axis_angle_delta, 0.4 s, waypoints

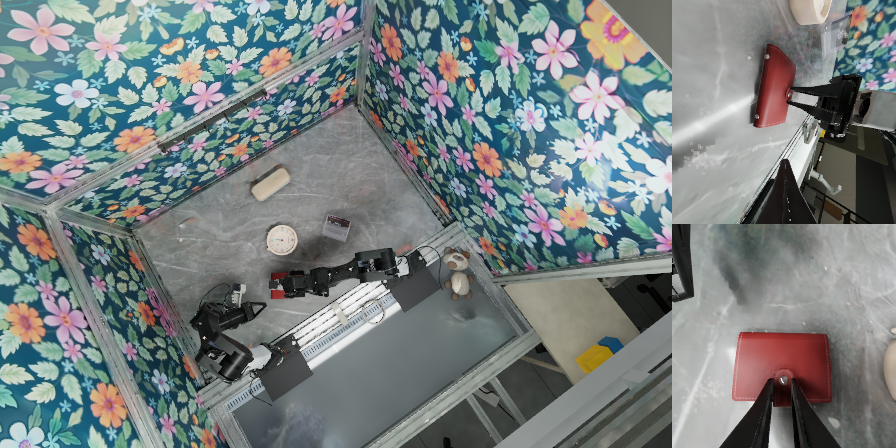R 200 127 30, 31 55 -77, 87 -49 0, 21. L 178 237 73, -12 -84 -54, -9 -53 84, 0. Camera 51 -19 1388, 18 -12 -98, -54 -84 0

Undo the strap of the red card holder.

right position: -2.7 -2.4 2.0; rotation: 0.02 -0.03 1.00 14.0; gripper: 1.4
left position: 0.0 0.0 0.0; rotation: 0.60 0.23 0.77 0.3
